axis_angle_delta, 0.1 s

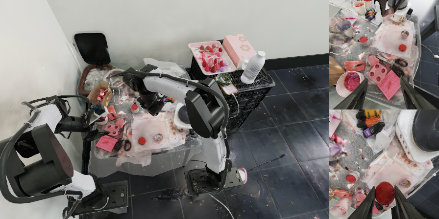R 311 -19 100, 11 -12 -99, -79 -61 -2, 37. L 261 194 106, 20 -67 -71, -96 -29 1, 63. Camera -123 -2 775, 54 -8 -84, -15 -99 0

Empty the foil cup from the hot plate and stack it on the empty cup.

right position: -1.5 5.9 -1.3; rotation: 0.72 0.43 -0.54 28.6; gripper: 3.1
left position: -0.5 -0.1 -0.3; rotation: 0.00 -0.18 -0.98 2.0; gripper: 6.2
